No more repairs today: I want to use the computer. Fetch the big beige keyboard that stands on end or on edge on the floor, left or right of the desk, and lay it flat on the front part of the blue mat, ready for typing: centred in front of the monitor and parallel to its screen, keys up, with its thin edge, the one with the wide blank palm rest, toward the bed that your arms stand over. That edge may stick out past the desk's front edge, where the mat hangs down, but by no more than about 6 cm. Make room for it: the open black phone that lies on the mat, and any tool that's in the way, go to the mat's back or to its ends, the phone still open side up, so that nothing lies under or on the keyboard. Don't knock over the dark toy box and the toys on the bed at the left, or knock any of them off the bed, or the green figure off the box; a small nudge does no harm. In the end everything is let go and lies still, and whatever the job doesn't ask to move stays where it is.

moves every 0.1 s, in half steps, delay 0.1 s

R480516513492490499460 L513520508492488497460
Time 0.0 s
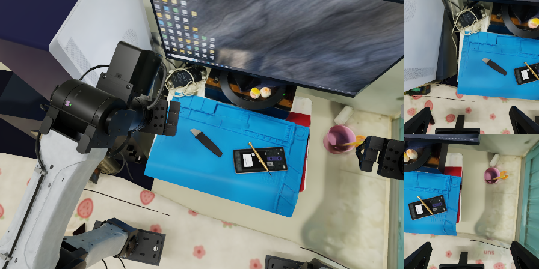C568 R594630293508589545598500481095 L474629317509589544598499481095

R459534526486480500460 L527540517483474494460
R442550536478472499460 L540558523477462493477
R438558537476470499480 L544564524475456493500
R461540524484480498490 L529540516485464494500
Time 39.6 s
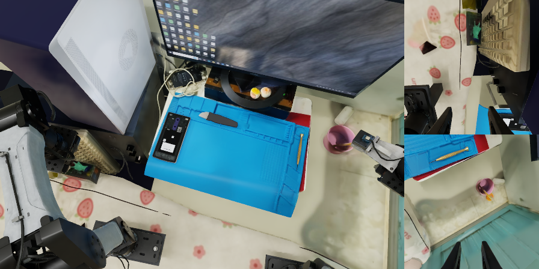C568 R604647293510592538558464573026 L412665304490599504520498598045

L418518548504470501500
L440516537502480502500
L455520541502486502500
L464522543502492502500
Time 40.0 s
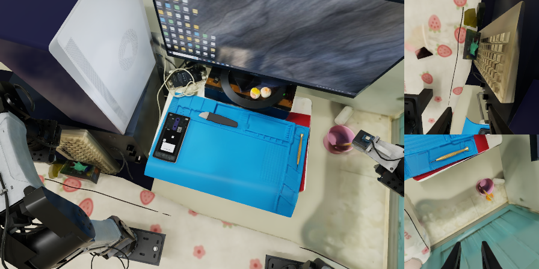C568 R604647293510592538558464573026 L402667309489599504507496600045

L464524545500492500500
L465526541500492500500
L470522534500494500500
L478520529
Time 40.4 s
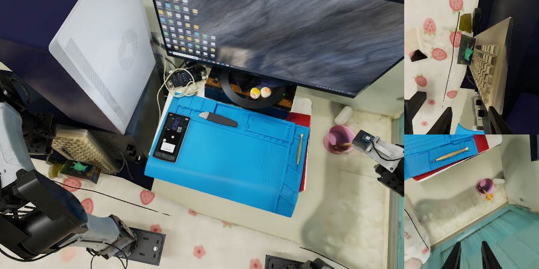C568 R604647293510592538558464573026 L398669315489599504503496600045

L482518527
L485520526
L487522524
L489522524
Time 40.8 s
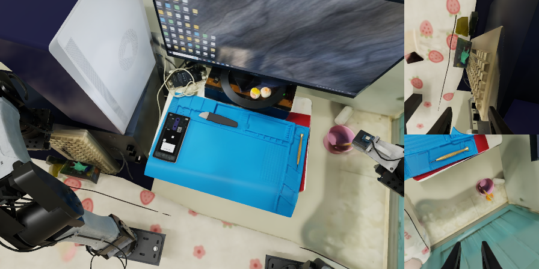C568 R604647293510592538558464573026 L396669318488599505502495600045

L491522525
L493520521
L496518517
L498516512
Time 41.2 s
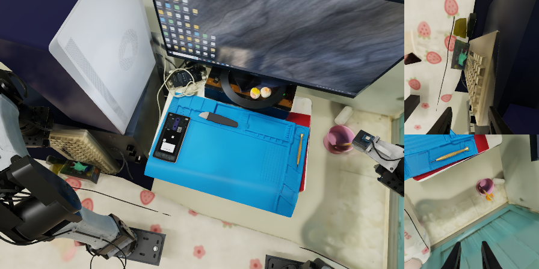C568 R604647293510592538558464573026 L395670319488599505501495600045

L500516512
L497516510
L499516510
L499516510
L499516510
L499516510
L499516510
L499514508
L499510506
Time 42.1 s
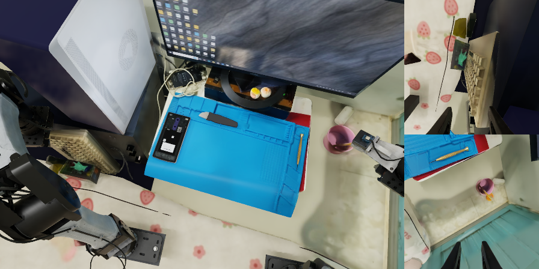C568 R604647293510592538558464573026 L394671320489599504501496600045

L499510506
L499510506
L501508506
L501508506
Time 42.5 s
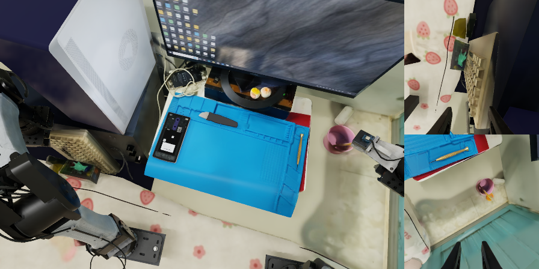C568 R604647293510592538558464573026 L394671320489599505501495600045

L501508504
L501508504
L501508504
L501508504
L501508504
L501506504
L502504502
L502500502
hold
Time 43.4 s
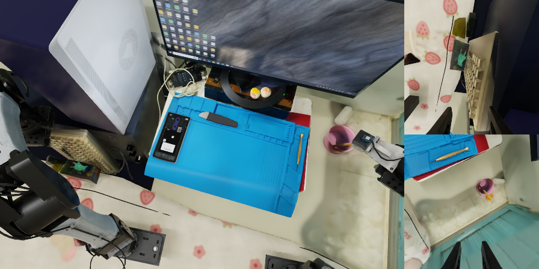C568 R604647293510592538558464573026 L394672321489599504501496600045

hold
L500520516494504501500
L500538530490506499500
L500540530492506499500
L499542520494504501500
L495532511
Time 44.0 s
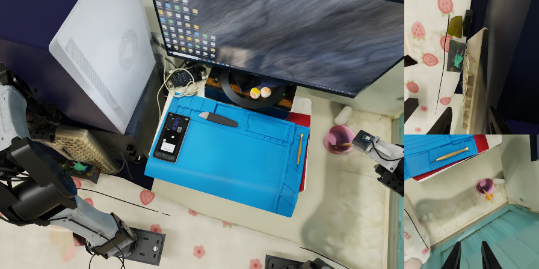C568 R604647293510592538558464573026 L394678326489599500505500600045

L497534506498502502500
L502536502
L504536499
L506532501
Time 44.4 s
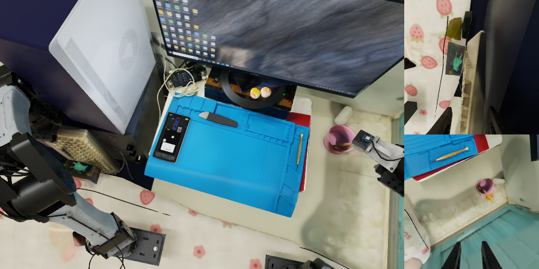C568 R604647293510592538558464573026 L393682326488599499505501600045

L506530501
L506532501
L506532501
L506532501
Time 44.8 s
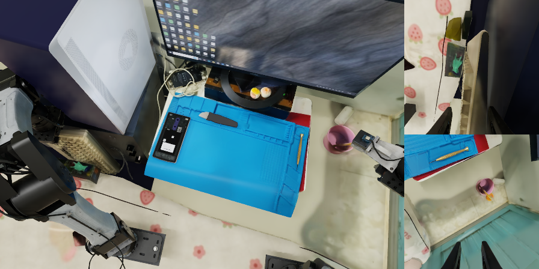C568 R604647293510592538558464573026 L393684326487599499505501600045

L506528501
L508522501
L508516501
L508514501
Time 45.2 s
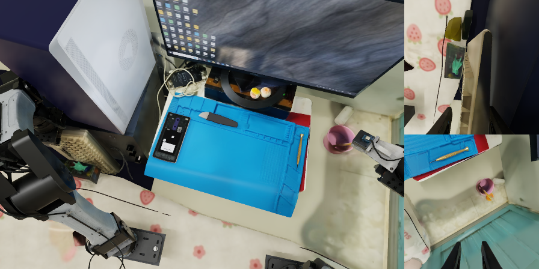C568 R604647293510592538558464573026 L393686326487599499505502600045

L508514501
L508514501
L508512501
L508512501
L508508501
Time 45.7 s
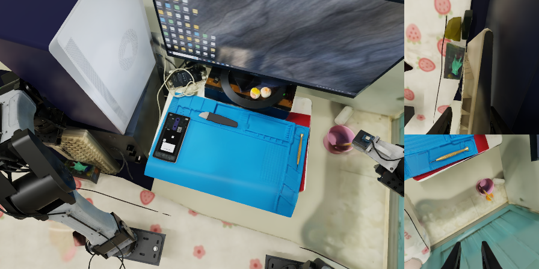C568 R604647293510592538558464573026 L393687326487599499505502600045

L508506501
L506506501
L506506501
L506506501
L508506501
L506506501
L506504503
L506504503
L506504503
L506504503
L506504503
L506504503
L505504503
L504504501
L504502501
L504502501
L502502502
L502502502
L504502501
L502502502
L502502502
hold
L502502502
L503500504500500498460
